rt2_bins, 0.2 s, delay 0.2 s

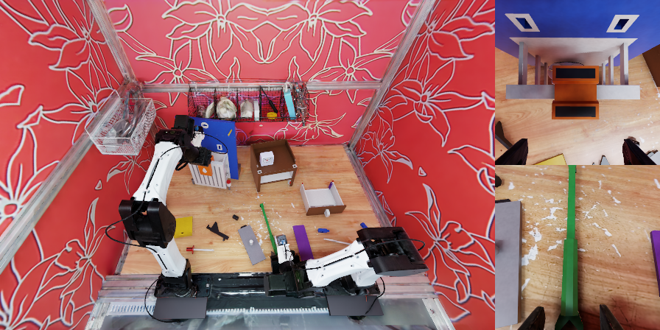R 107 -54 37, 75 17 -64, 22 -97 0, 46. L 408 262 259, 46 -10 -88, -20 -98 1, 78. Camera -153 63 862, 66 0 -75, -1 -100 -1

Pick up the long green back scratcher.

0 132 127 125 126 127 127 131 128 128 128 128 128 128 40
